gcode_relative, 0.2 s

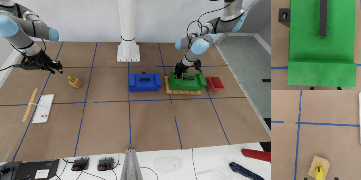R 448 -502 256, 5 2 -100, 4 -100 -2, 48. L 447 398 179, 0 1 -100, 100 -5 0, 40. Camera 856 -3 807, -42 7 -91, 6 100 5

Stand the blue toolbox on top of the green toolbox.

T1 G91 G1 X0.0 Y0.0 Z0.0 A0.0 B0.0 C0.0 S48.2
T2 G91 G1 X-2.4 Y-55.9 Z-2.0 A0.0 B0.0 C0.6 S40.4
